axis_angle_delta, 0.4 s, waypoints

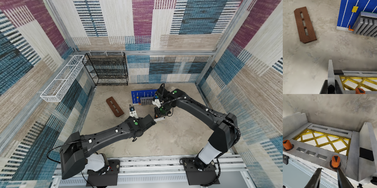R 266 -56 161, -4 32 -95, 33 -89 -32, 27. L 247 107 145, 64 17 -75, 26 -96 0, 10. Camera -46 56 799, 63 -1 -77, -3 -100 -1

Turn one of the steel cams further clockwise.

right position: 1.4 -0.6 0.3; rotation: -0.12 -0.99 -0.11 5.4; gripper: 2.7
left position: 0.0 0.0 0.0; gripper: 0.4
